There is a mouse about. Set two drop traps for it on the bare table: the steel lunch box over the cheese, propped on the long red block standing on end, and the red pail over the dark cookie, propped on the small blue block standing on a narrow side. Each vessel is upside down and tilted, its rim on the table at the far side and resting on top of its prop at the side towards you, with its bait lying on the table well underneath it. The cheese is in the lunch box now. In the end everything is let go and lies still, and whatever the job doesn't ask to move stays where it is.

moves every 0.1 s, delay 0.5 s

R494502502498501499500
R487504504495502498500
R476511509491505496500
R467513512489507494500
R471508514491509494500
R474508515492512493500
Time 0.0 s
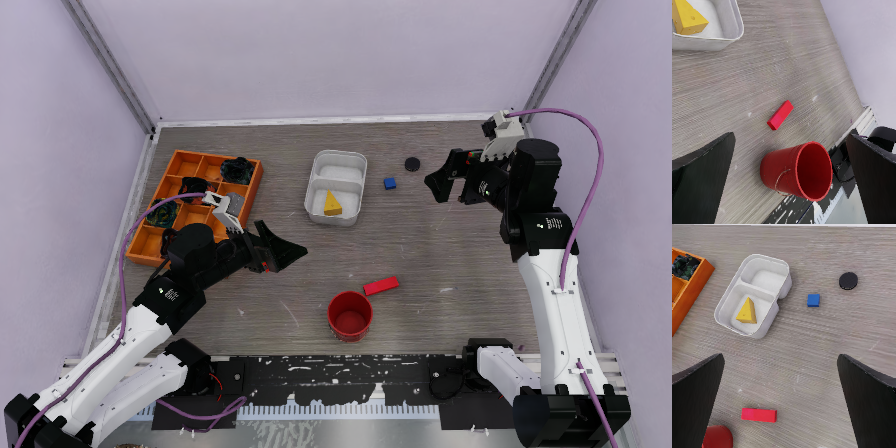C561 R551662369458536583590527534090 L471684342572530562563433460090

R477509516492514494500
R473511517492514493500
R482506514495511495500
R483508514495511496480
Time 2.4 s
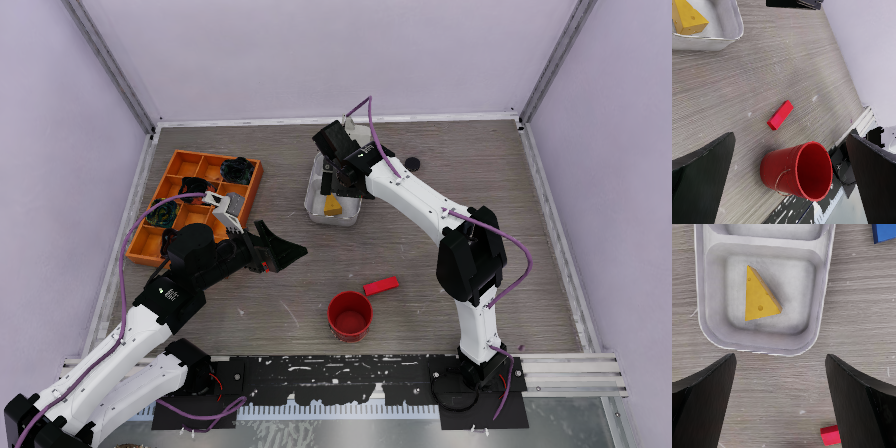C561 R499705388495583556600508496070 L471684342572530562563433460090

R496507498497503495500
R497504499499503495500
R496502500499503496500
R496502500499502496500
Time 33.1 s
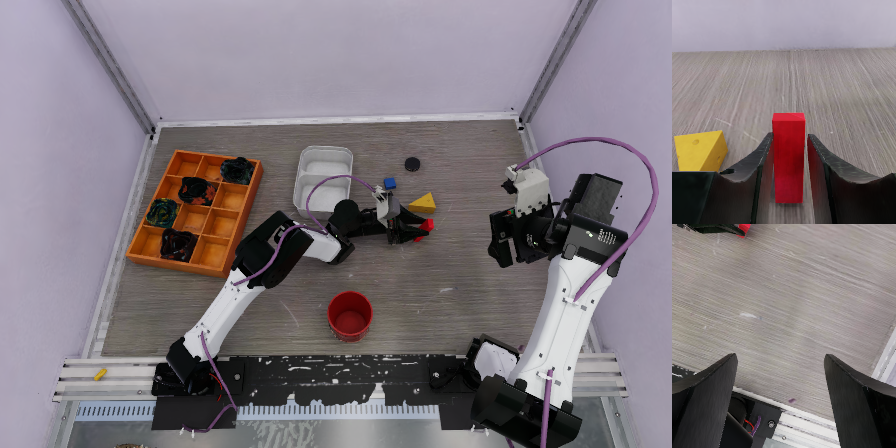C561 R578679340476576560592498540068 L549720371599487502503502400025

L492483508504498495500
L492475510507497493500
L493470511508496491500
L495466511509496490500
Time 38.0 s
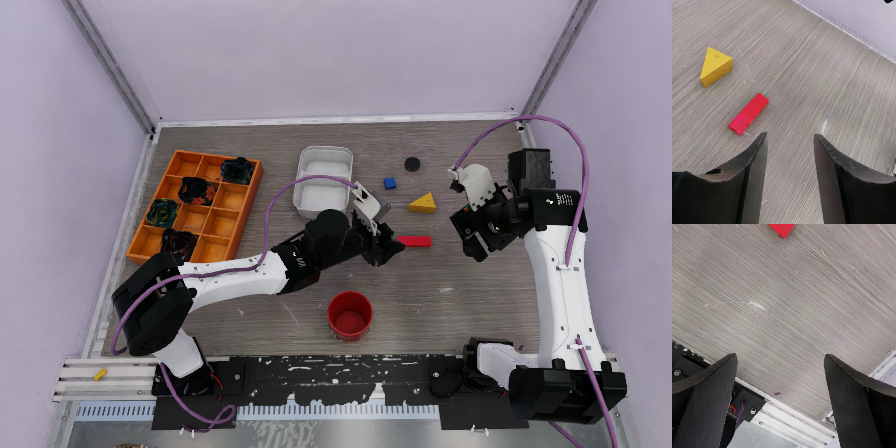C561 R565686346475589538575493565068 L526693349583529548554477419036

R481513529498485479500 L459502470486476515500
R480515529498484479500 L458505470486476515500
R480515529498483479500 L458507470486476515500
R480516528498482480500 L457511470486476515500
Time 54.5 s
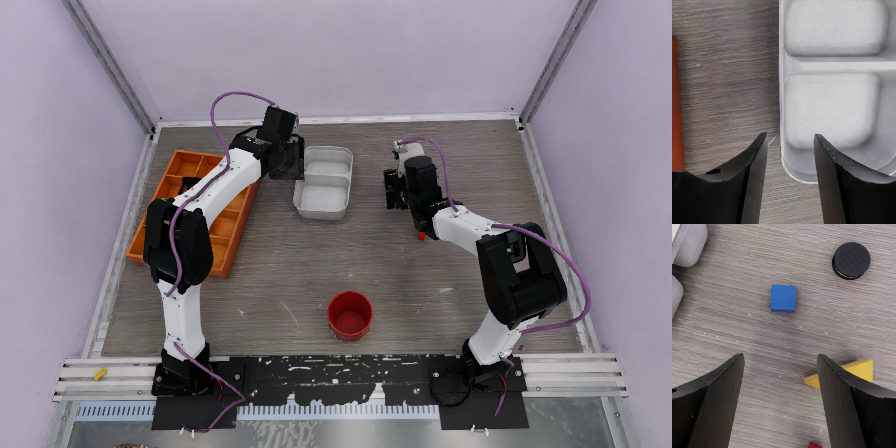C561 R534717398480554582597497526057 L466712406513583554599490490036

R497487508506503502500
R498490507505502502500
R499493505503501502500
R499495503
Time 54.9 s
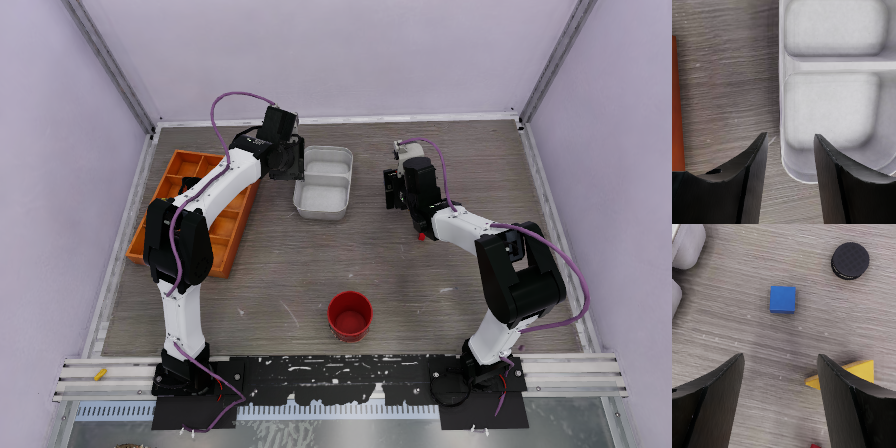C561 R534717399481553583597497525057 L466712406513583554599490490036

R499498501
hold
hold
R499504504
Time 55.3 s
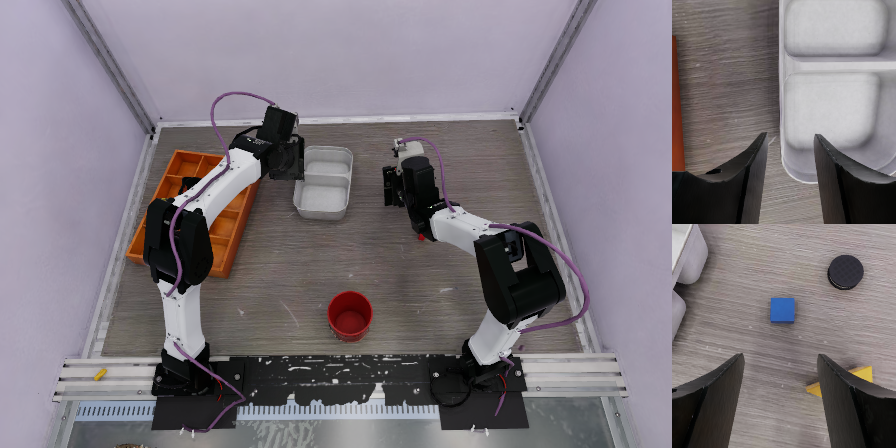C561 R534714400483548586598497522057 L466712406513583554599490490036

R498509508
R497521516
R497530523
R497522522
R497519526504500501500
R496515530506500502500
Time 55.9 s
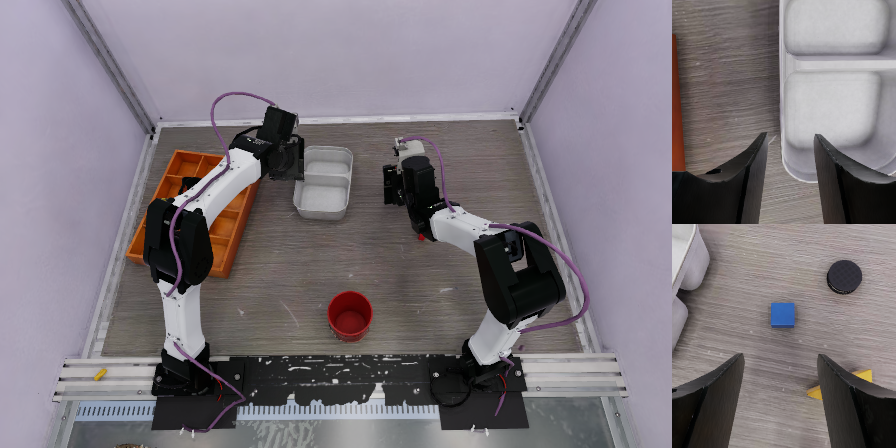C561 R534715401482548586598497521057 L466712406513583554599490490036

R496506528506500502500
R498507524505500502500
R501505520504500502500
R501500520505500502500
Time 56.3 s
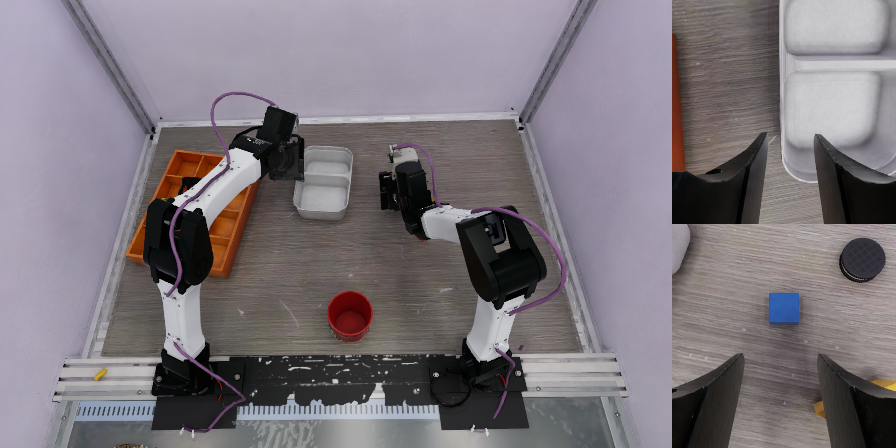C561 R532727403483553583598497522057 L466712406513583554599490490036

R502501516503499501500
R503500510
R503500506
R504500505
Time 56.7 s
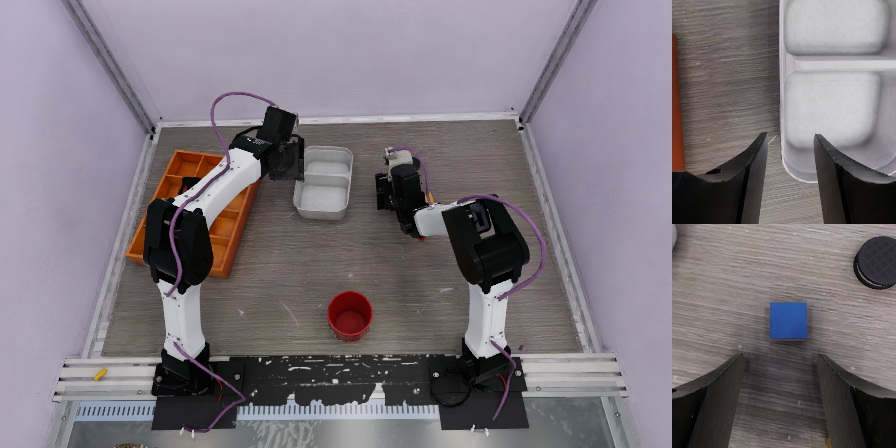C561 R531733408483551584598497521057 L466712406513583554599490490036

R504500505
R504500505
R502500503
R500501501500499499460
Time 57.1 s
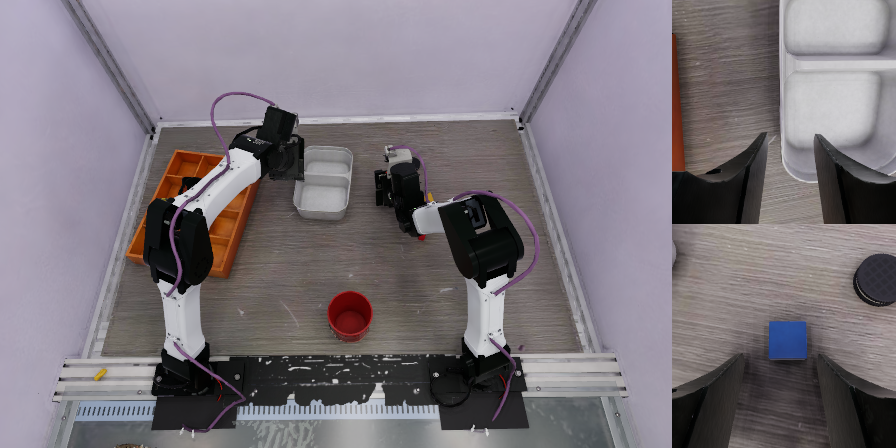C561 R530733412483548586598498521057 L466712406513583554599490491036

R499501499500499499460
R499501499499500500460
R499501499499500500473
R499501499499500500473
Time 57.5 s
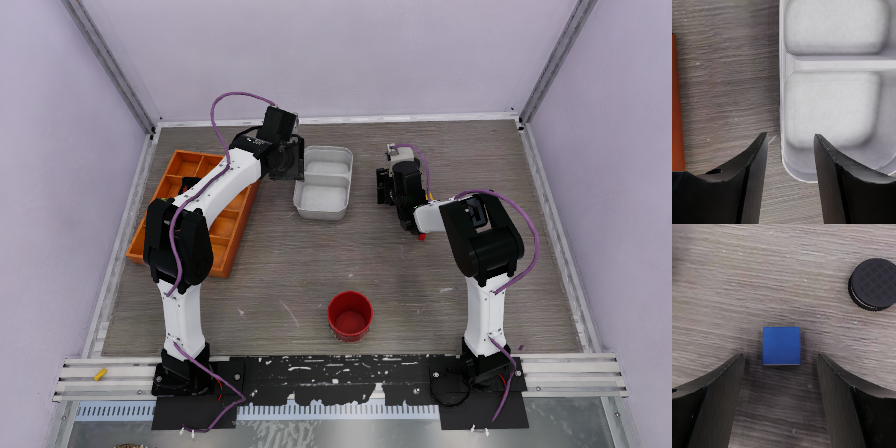C561 R531733413483547586598498521057 L466712406513583554599490491036

R499501499500500500473
hold
hold
R501494498499501500490
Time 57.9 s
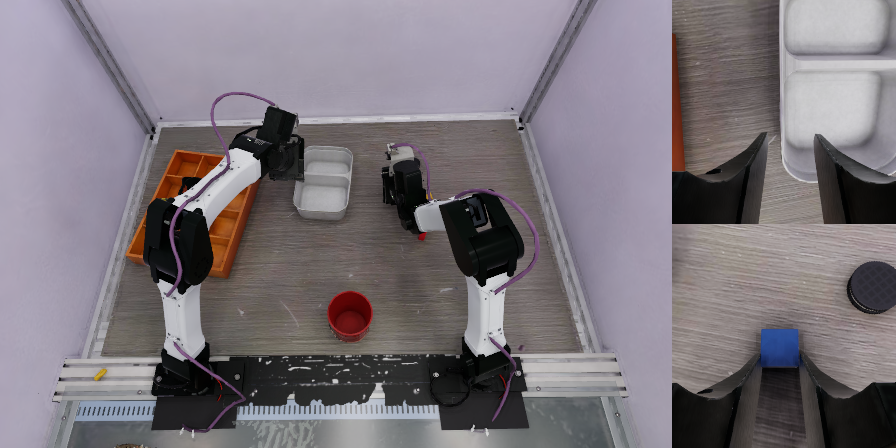C561 R531733413482547586598497521028 L466713406513583554599490491036

R501488498
R497476493495503501490
R494465488492504503490
R490457479487507505490
R484451474485510507490
R481455468481512508490
R482465462478514508490
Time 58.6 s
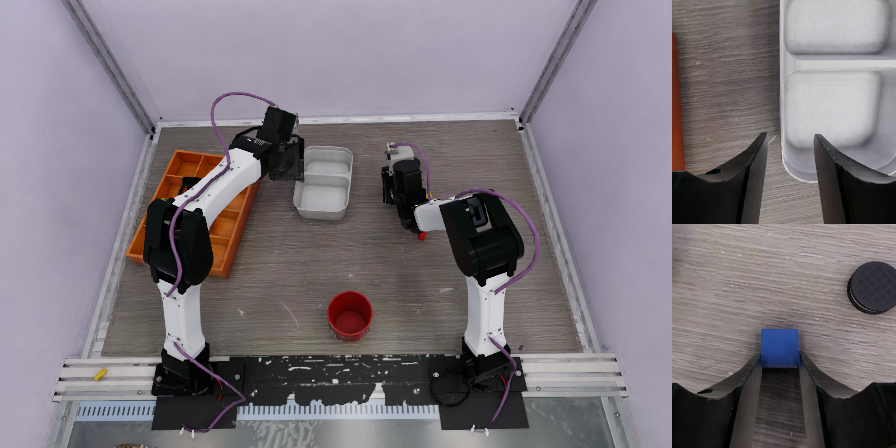C561 R531733413482548586598497521028 L466713406513583554599490491036

R485476455474515508490
R488481450473516507490
R487482447472516507490
R485480447473516507490
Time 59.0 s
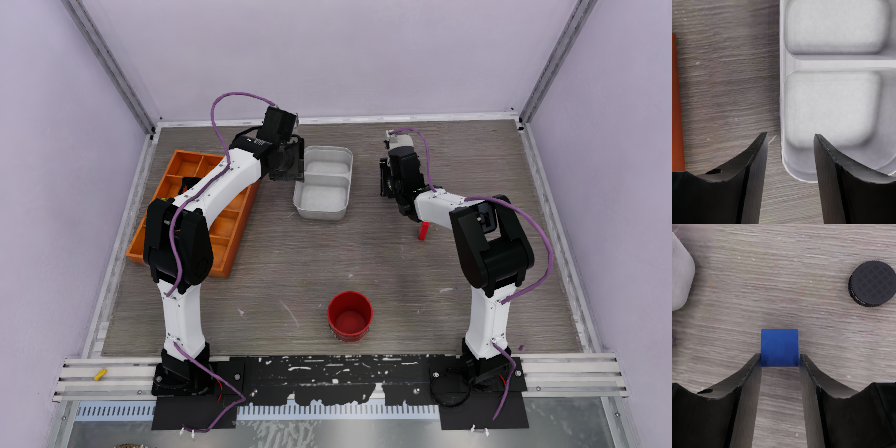C561 R527721410484558580598505517028 L466713406513583554599490491036

R484481446474516507490
R483485445473516508490
R482493443472515508490
R482497443471515507490
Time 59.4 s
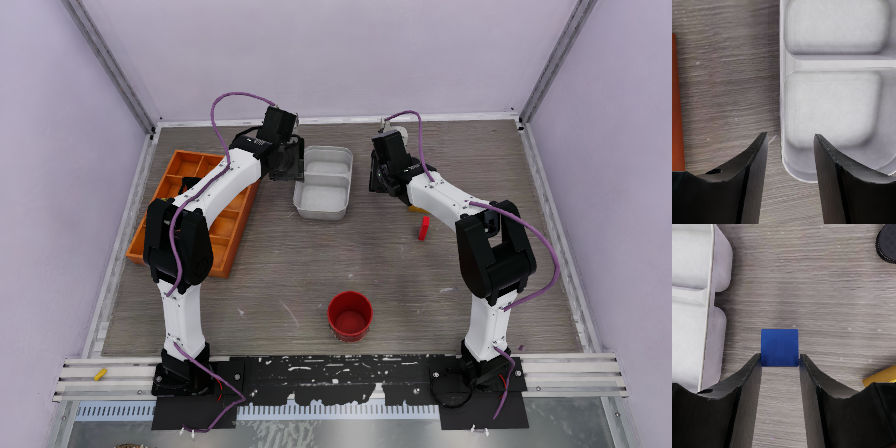C561 R521716402486572568599514506028 L466713406513583554599490491036

R480503443470515507490
R479508443469514506490
R479511442469514506490
R479510443470514506490
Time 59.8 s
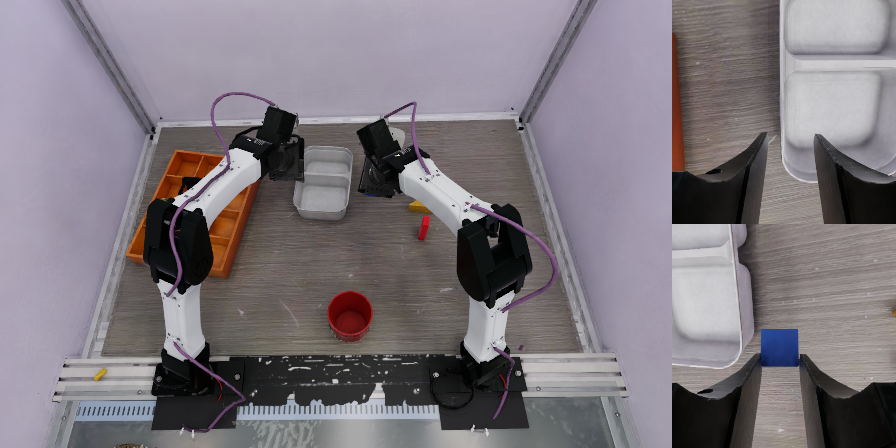C561 R515708390487585551597522487028 L466713406513583554599490491036

R479511444470515507490
R479511446471515507490
R478513448471515507490
R479516449471514506490
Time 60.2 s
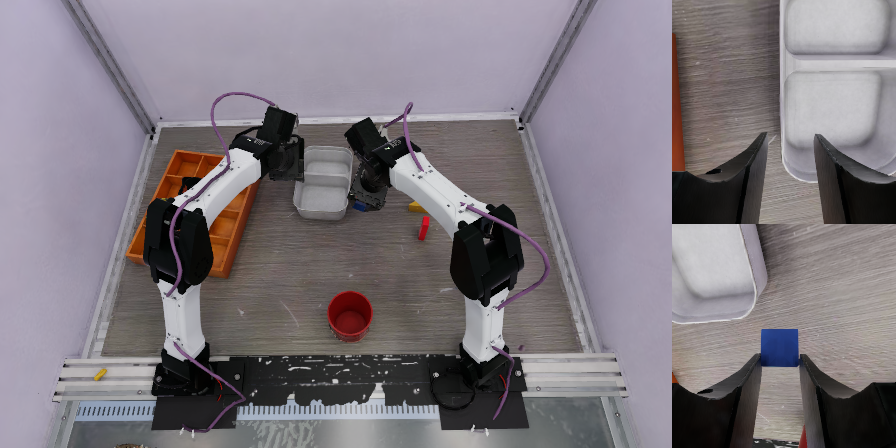C561 R509708379485593534593525472028 L466713406513583554599490491036

R480522447469514506490
R481527447468513506490
R482529448468513506490
R481528453470513506490
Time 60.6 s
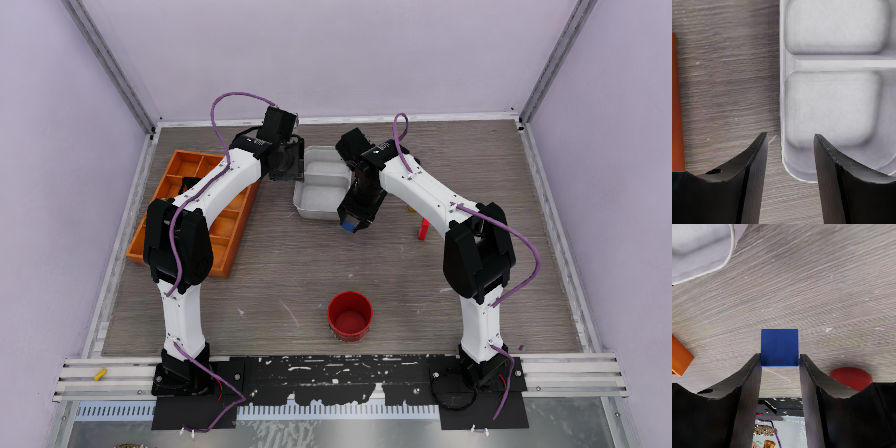C561 R502711366479597511585524454028 L466713406513583554599490491036

R484520464478510505490
R486519470481509504490
R489519475484507503490
R491521476485506503490
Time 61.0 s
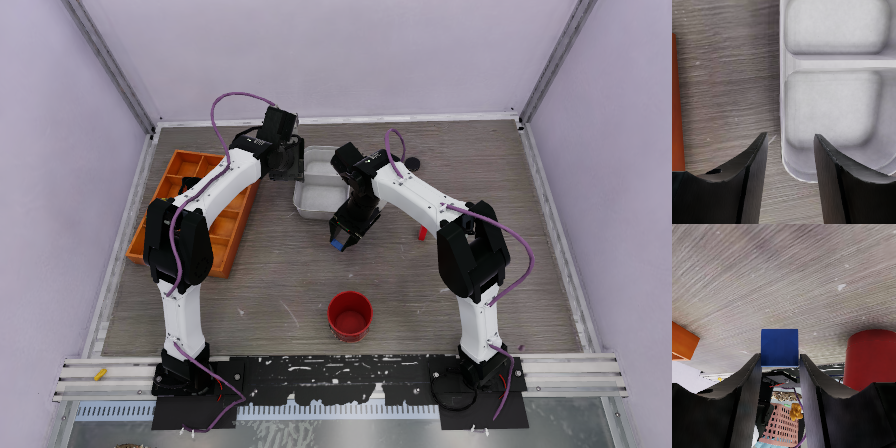C561 R497716356473596493579518441028 L466713406513583554599490491036

R495518478487504501490
R497517481490503500490
R498514484492502500490
R500514484493501499490
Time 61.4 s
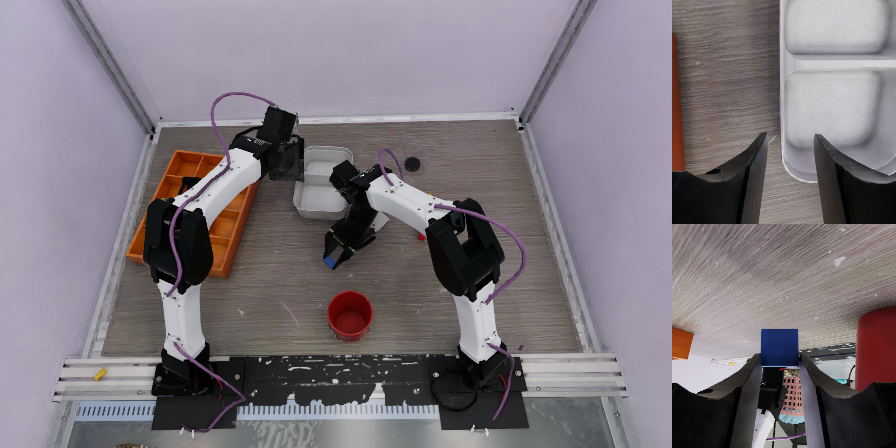C561 R492723348466592479572511431028 L466713406513583554599490491036

R501516483493501498490
R502515483493501498490
R502513483493501498490
R502513484493500498490
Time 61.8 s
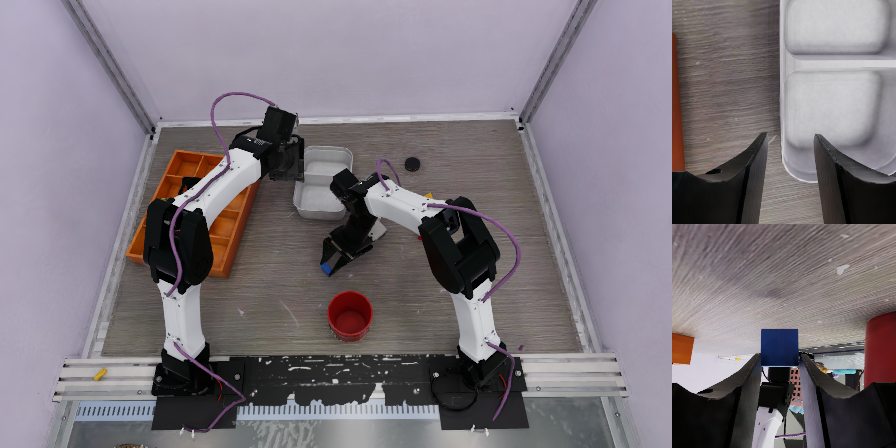C561 R491727346462589474569508428028 L466713406513583554599490491036

R502513484493500497490
R503511483493500497490
R503509483493500497490
R504506483493500497490
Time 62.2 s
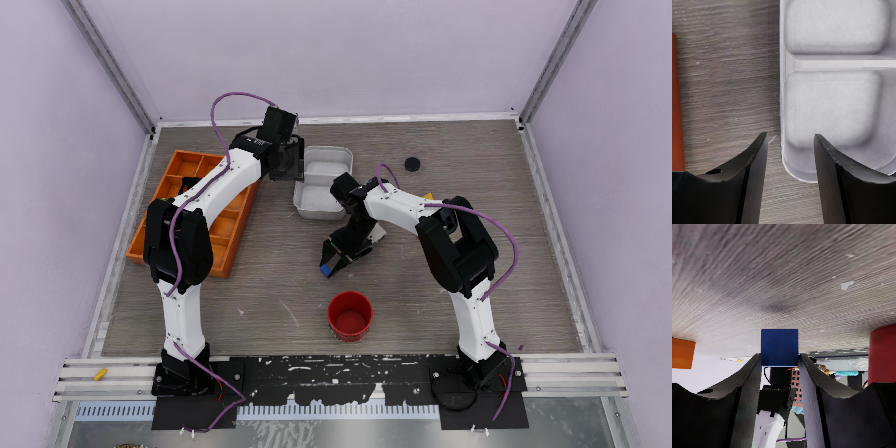C561 R490730346461589475568509428028 L466713406513583554599490491036

R504506483493500497490
R504506482493500497490
R504506482493500497490
R503505484493500498490
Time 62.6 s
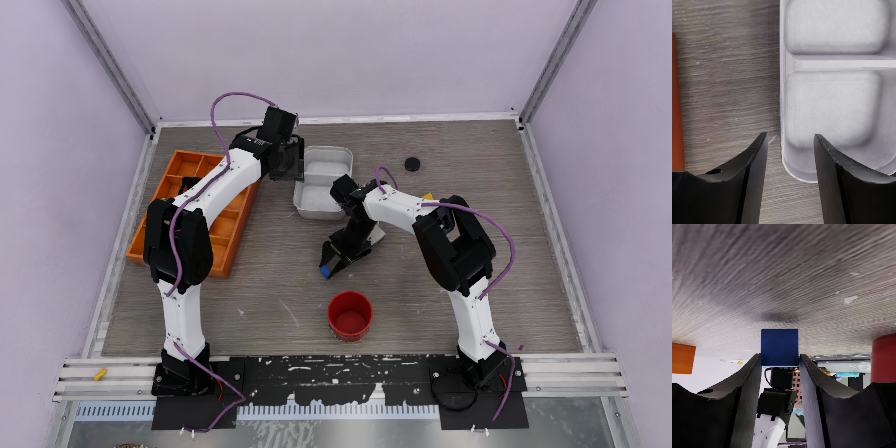C561 R490732346461589474568509427028 L466713406513583554599490491036

R502502489495500498490
R502500494497500499490
R502500497
R502500498
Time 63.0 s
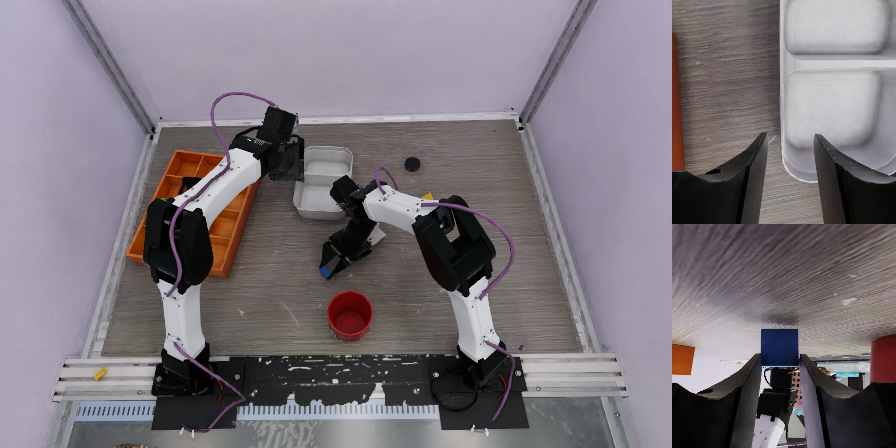C561 R490733345462588473568507427028 L466713406513583554599490491036

hold
hold
hold
hold
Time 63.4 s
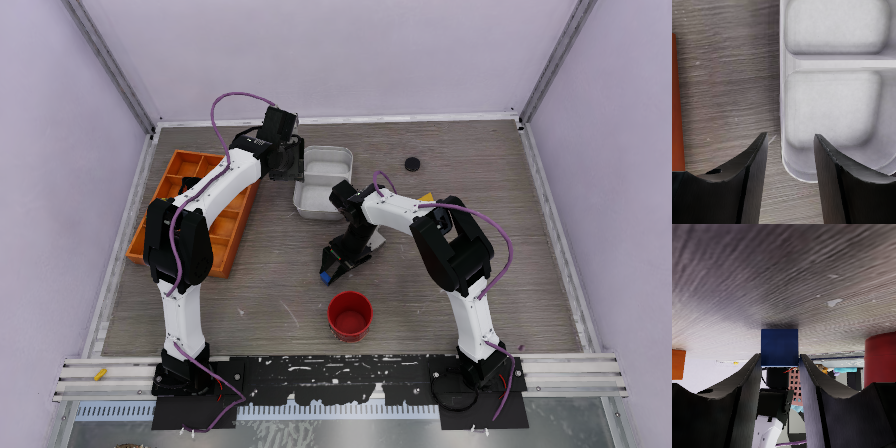C561 R490734343463588470568504427028 L466713406513583554599490491036

hold
R500500501501500500518
R500500501501500500518
R500500501500500500517
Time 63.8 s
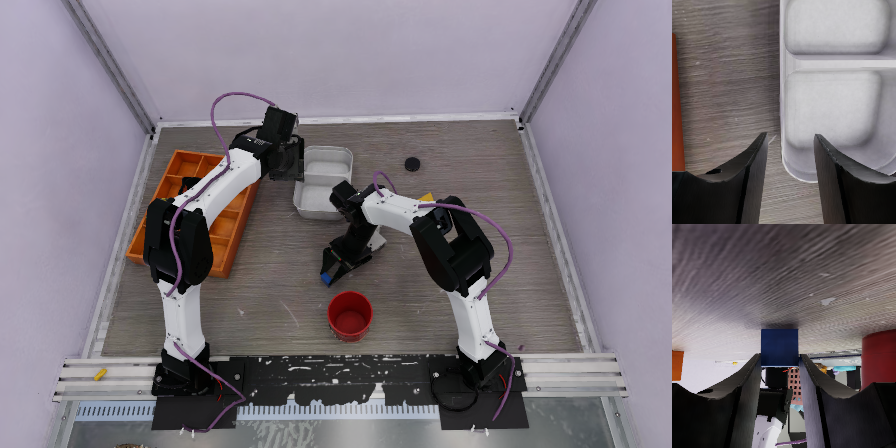C561 R490734342463588469568503427028 L466713406513583554599490491036

hold
hold
hold
hold
hold
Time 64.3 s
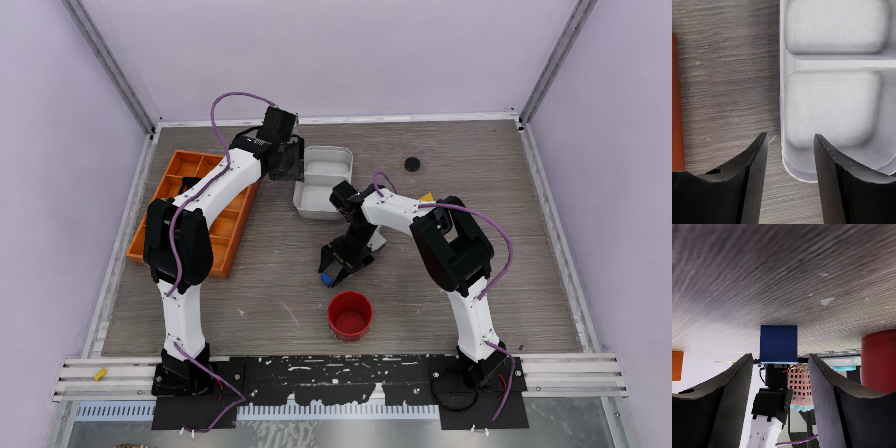C561 R490734342463588469568503427044 L466713406513583554599490491036

hold
R502493502
R503487504
R507474509502500499500
R510463516504499499500
R516459527510496498500
R524460535514492497500
R526469531514492496500
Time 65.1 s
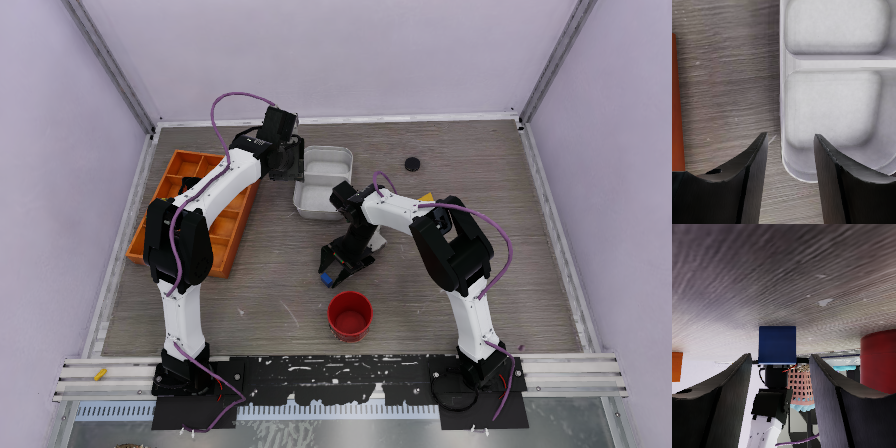C561 R491734342464588468568502427045 L466713406513583554599490491036

R529474533515490494500
R532480533516488493500
R532482536516487493500
R534487540516487492500
